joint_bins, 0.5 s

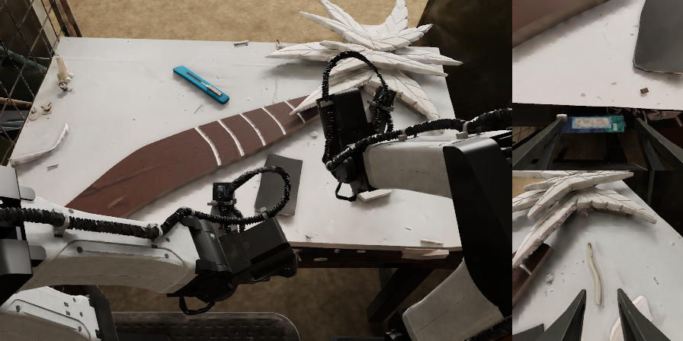R joints 19 90 38 -3 31 36, 351 -189 47, 63 -32 -71, -45 -89 0, 41. L joints -66 79 29 -25 -29 -64, 168 47 7, 53 0 -85, 3 -100 2, 94. Camera -117 4 692, 54 0 -84, 2 -100 2

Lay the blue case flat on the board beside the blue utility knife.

128 128 128 128 128 128 114 129 124 133 126 123 130 254
